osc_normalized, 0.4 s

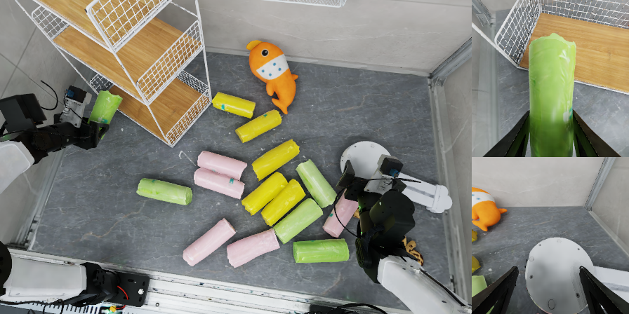R 378 -309 84, 92 -9 -39, -9 -100 1, 88. L 402 431 73, 63 -14 -76, -21 -98 0, 51. Camera 150 -3 723, 31 5 -95, 15 -99 0

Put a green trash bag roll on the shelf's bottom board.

[0.000, 0.000, 0.000, 0.000, 0.000, 0.000, -1.00, 0.357, -0.026, -0.136, -0.014, 0.021, 0.029, -0.08]
